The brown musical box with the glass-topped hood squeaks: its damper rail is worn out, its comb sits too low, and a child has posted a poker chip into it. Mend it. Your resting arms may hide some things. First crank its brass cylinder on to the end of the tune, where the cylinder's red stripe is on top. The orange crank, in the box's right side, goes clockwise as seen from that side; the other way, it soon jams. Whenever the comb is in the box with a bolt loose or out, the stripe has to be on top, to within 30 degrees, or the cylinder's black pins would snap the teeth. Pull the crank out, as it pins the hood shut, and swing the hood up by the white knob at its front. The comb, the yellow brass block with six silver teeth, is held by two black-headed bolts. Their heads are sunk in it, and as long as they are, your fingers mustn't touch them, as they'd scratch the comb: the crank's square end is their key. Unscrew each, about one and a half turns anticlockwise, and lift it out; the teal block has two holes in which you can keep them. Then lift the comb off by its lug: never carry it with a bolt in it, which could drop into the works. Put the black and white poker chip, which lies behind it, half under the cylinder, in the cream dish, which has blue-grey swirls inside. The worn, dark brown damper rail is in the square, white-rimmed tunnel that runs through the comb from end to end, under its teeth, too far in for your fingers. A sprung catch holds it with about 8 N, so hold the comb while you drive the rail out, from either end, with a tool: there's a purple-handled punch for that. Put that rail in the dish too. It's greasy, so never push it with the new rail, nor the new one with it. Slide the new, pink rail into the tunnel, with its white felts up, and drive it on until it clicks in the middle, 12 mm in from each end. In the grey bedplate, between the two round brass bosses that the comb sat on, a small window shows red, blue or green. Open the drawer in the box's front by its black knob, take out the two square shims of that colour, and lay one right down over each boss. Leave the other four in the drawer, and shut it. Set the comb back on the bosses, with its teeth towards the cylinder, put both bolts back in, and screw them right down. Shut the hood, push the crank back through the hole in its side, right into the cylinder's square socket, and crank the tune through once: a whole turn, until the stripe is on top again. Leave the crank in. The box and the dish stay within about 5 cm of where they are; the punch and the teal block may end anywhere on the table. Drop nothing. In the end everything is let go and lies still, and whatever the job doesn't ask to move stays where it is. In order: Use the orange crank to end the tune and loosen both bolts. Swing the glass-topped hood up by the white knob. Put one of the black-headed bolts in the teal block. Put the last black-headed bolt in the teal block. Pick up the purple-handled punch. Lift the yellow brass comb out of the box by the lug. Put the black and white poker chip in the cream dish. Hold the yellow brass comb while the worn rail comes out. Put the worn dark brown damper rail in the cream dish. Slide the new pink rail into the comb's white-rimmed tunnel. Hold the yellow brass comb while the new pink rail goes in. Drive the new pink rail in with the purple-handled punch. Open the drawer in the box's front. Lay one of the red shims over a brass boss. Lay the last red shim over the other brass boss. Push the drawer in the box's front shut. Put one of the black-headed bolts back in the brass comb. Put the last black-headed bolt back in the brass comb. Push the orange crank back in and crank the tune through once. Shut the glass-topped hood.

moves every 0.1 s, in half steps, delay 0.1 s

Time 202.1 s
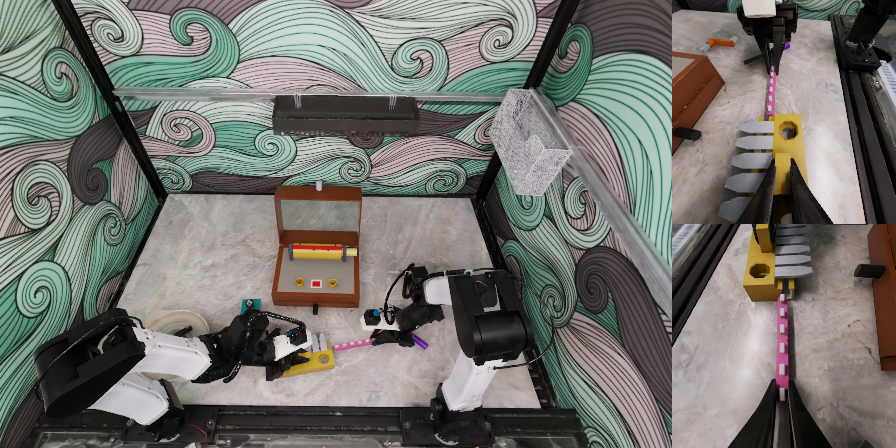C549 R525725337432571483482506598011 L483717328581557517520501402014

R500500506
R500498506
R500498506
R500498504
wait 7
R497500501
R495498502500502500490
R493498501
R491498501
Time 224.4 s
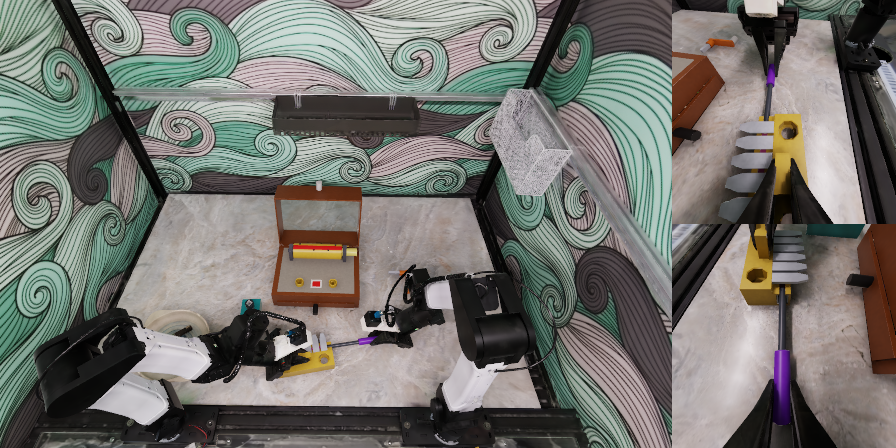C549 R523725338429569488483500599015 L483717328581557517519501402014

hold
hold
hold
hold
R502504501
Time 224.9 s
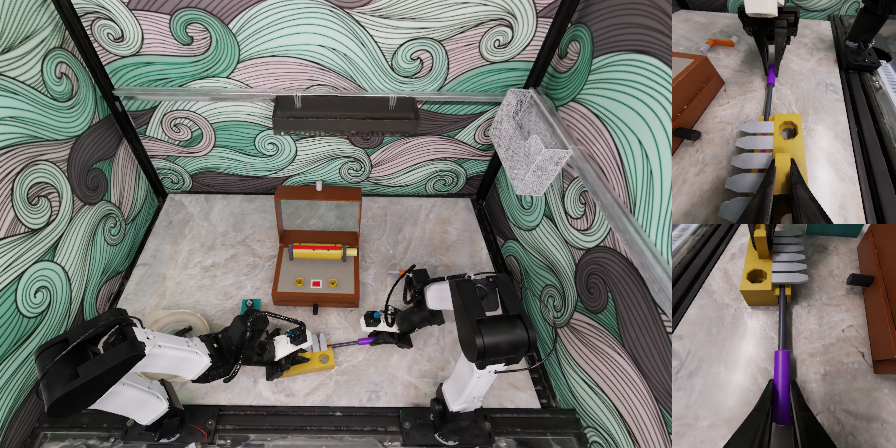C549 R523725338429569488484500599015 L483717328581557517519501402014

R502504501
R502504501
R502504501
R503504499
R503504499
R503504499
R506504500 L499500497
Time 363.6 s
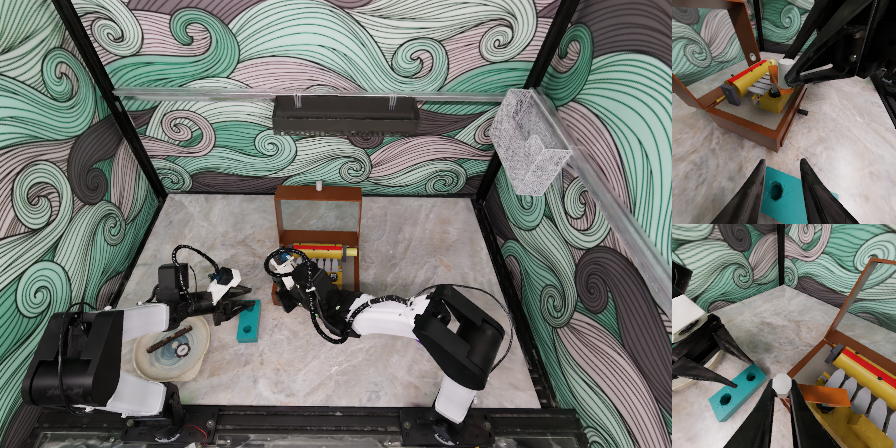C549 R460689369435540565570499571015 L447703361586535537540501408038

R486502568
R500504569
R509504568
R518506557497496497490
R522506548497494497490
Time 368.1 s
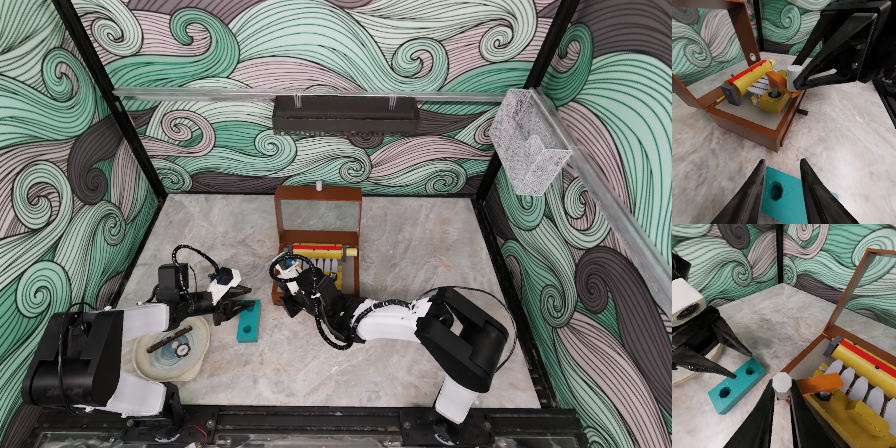C549 R464691364435541564570500572015 L447703361586535537540501408038

R488500514
R490500515
R491500512
R490500509
R490500509
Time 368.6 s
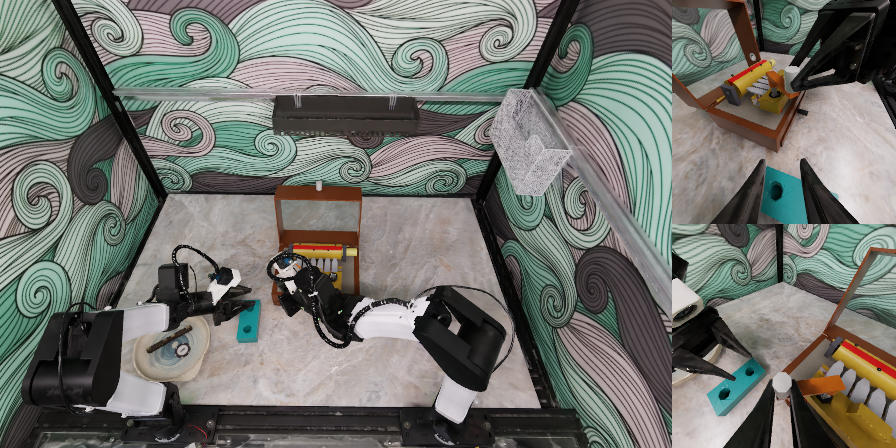C549 R464691364435541564570499571015 L447703361586535537540501408038

R490500509
R490500509
R490500509
R490500509
R490500509
R490500509
R490500509
R490500509
R490500509
R494500504499500502490
R500500500500500504490
R503498497504500506490
R509498495504500506490
R511498494504500506490
R514498493504502506490
R513498494
R512498496
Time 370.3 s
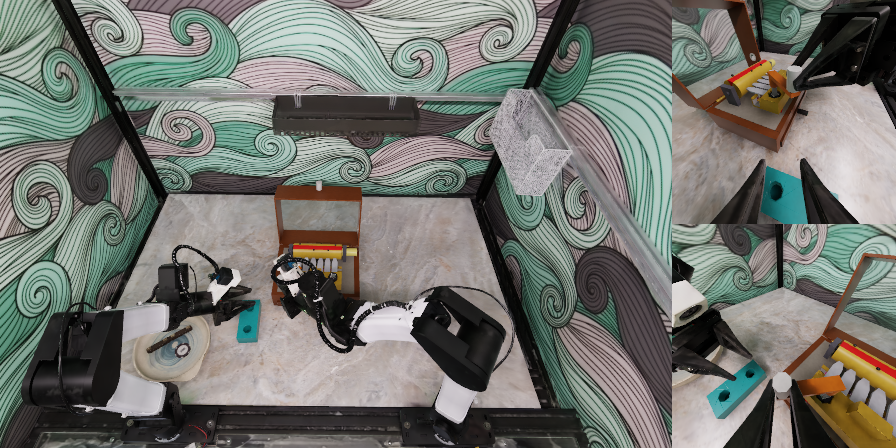C549 R464691364434536566570500571015 L447703361586535537540501408038

R510498497
R510498497
R510498497
R510498497
R510498497
R507498499
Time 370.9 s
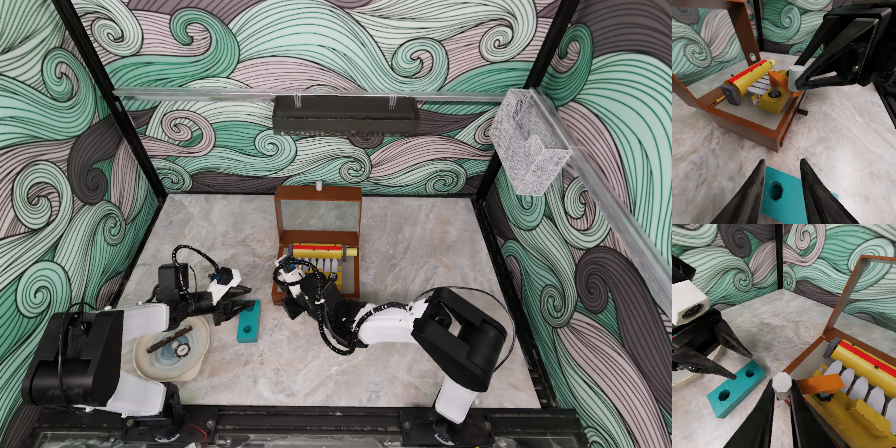C549 R465691363434535566570500571015 L447703361586535537540501408038

R506500500
hold
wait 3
R500496500
R500494500
R500490500502500501490
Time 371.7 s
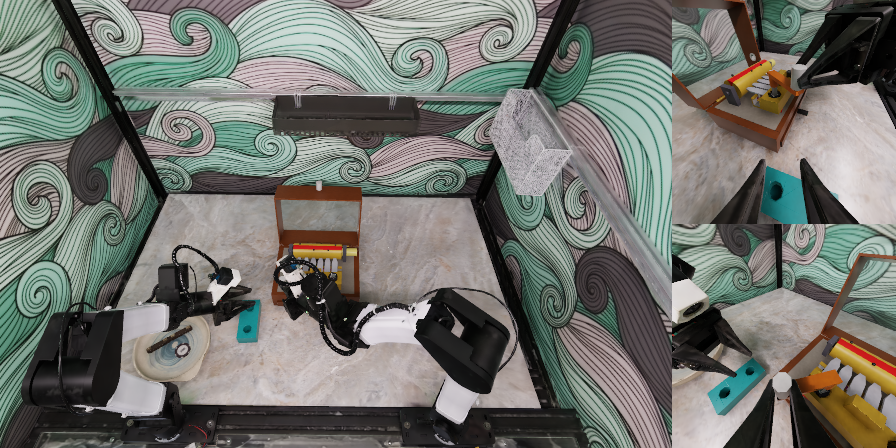C549 R466691363434536566571500571015 L447703361586535537540501408038

R499486502
R499478502504500506490
R499474502504500506490
R500466506497498507490
R500462511489498506490
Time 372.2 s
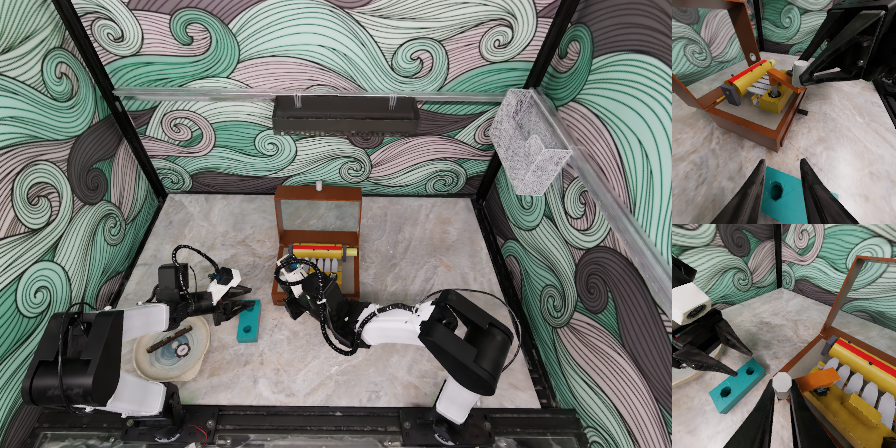C549 R466690362434536566571500571015 L447703361586535537540501408038

R496468509489498506490
R493470508493496506490
R492474503500496506490
R492474503501496507490
R492474503501496507490
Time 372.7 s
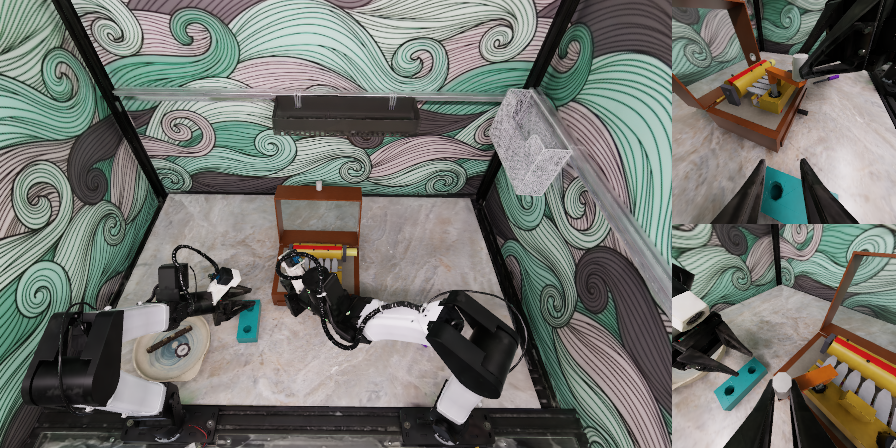C549 R467689363434540564571504570015 L447703361586535537540501408038

R490474503501496507490
R490474503501496507490
R490476503502498505490
R492476503504498506490
R492476503506498507490
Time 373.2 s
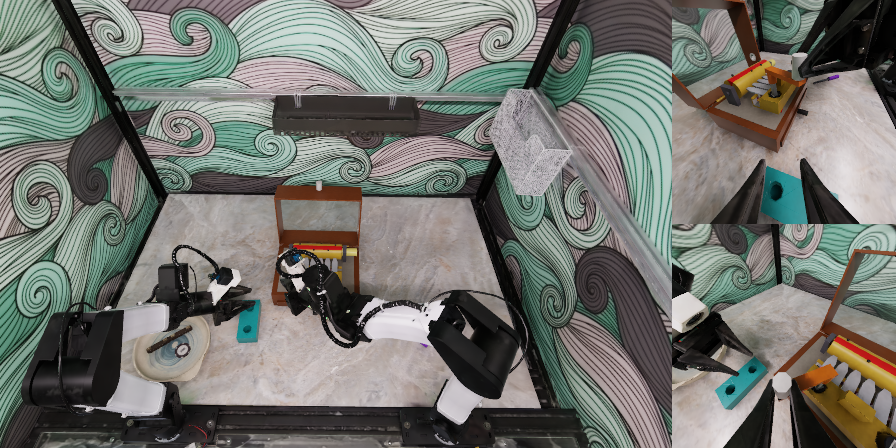C549 R467688363434541563571505570015 L447703361586535537540501408038

R492476503506498507490
R492478503506500507490
R492478503506500507490
R492478503506500507490
R492478503506500507490
R492478503506500507490
R492480503506500507490
R494480504504500506490
R494480504504500506490
R494480504504500506490
R495482502504500506490
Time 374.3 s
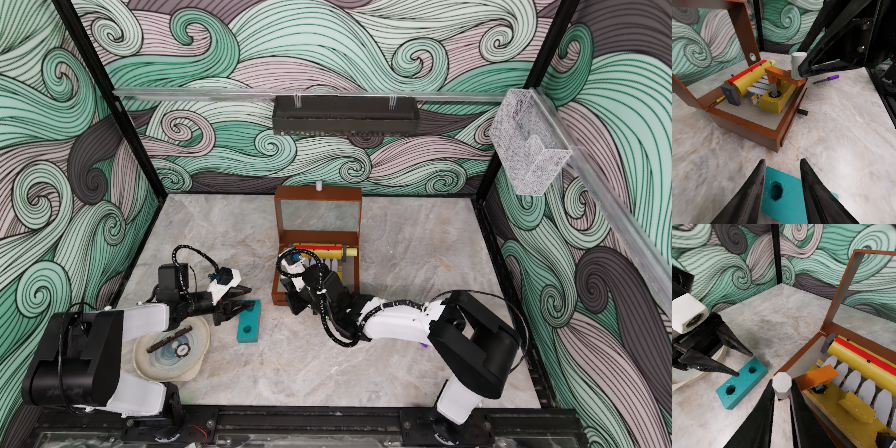C549 R465679365431530565570508571015 L447703361586535537540501408038

R506524496496500494490
R514582491485500479490
R517600490481500473490
R515596489483500474490
R513582490484500476490
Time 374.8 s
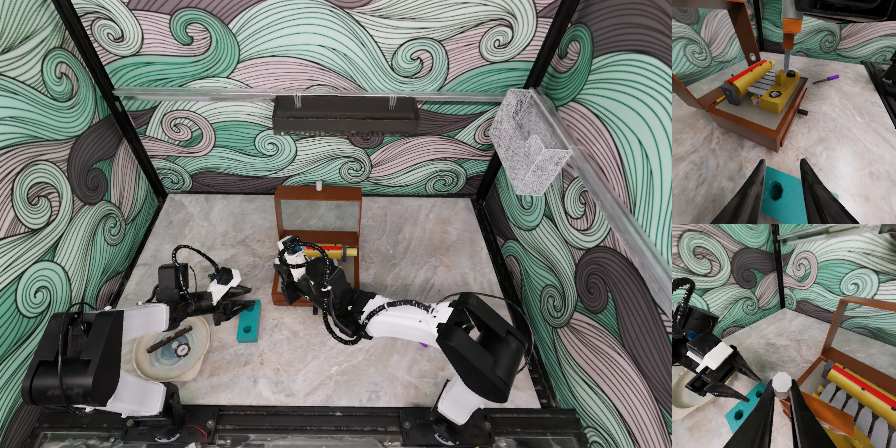C549 R465678365430528566570508571015 L447703361586535537540501408038

R509556493488500482490
R508528497494500489490
R505512498498500495490
R501502498
hold
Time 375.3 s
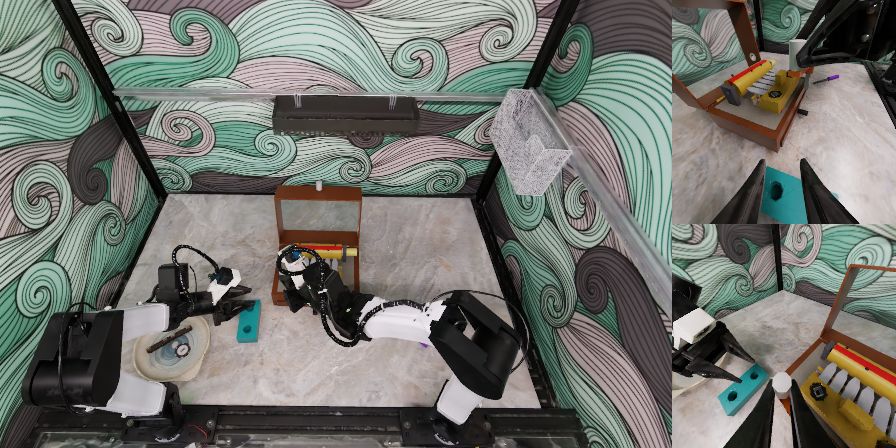C549 R466686364433537564570506571015 L447703361586535537540501408038

hold
R499496502
R499496502
R499496502
R499496502
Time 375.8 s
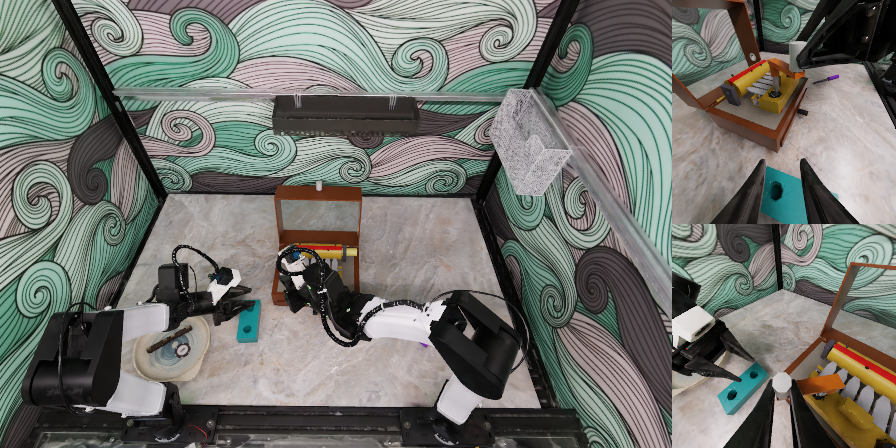C549 R466686364433538564570506571015 L447703361586535537540501408038

R499496502
R499496502
R499496502
R499496502
R499496502
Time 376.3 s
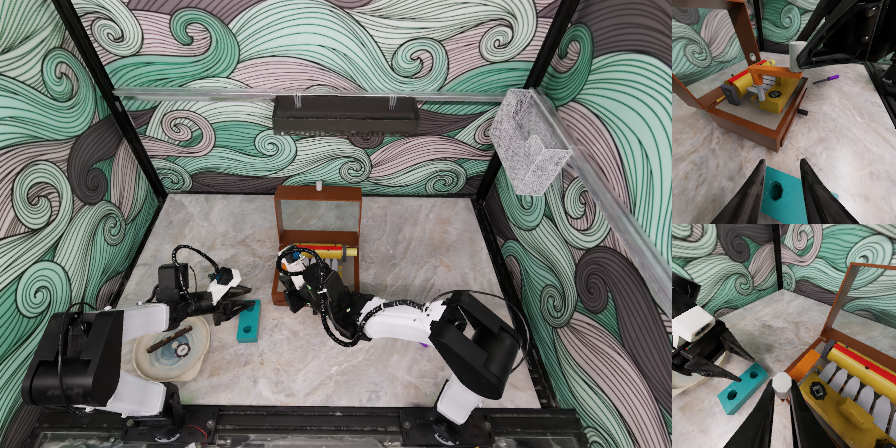C549 R466686364433538564570506571015 L447703361586535537540501408038

R499490502496502499490
R499482502493504495490
R499458502485510494490
R500430504478516496490
R517416500473520498490
R536416495468522498490
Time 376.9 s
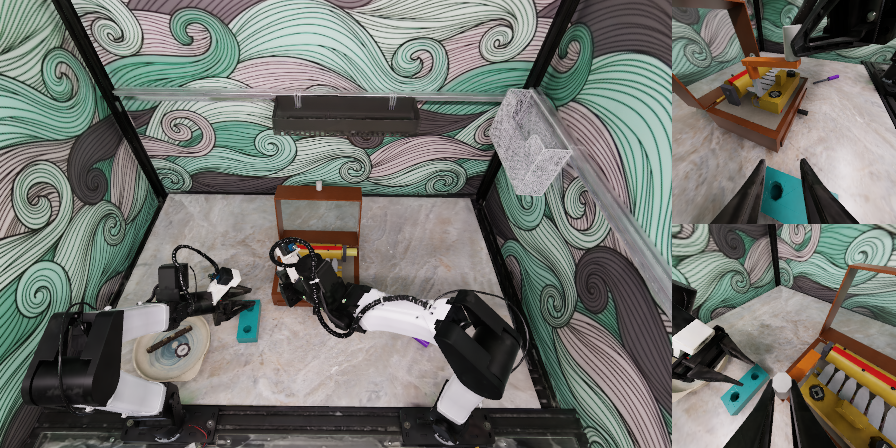C549 R465676366437544564574510566015 L447703361586535537540501408038

R570446491473518498490
R590476491478514496490
R606500493484510496490
R607510491488506497490
R600512486490502498490
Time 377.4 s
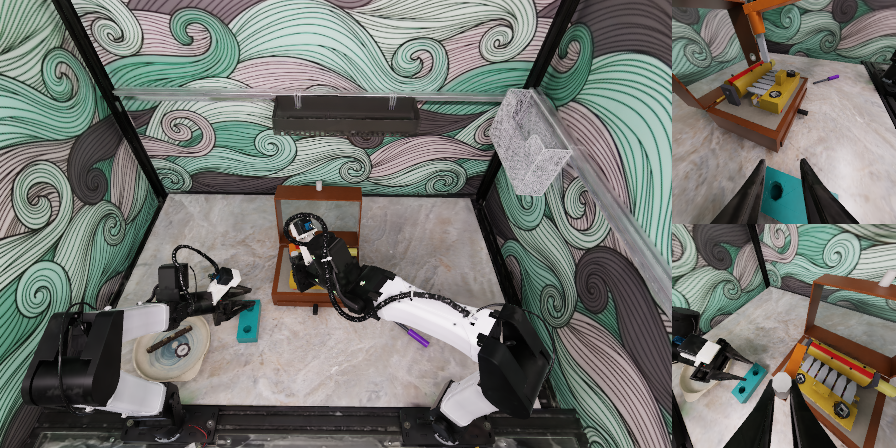C549 R479670366443550565579514559015 L447703361586535537540501408038

R590506486494498500490
R559498487
R545510484502494501490
R535522482506494500490
R534524486506496500490
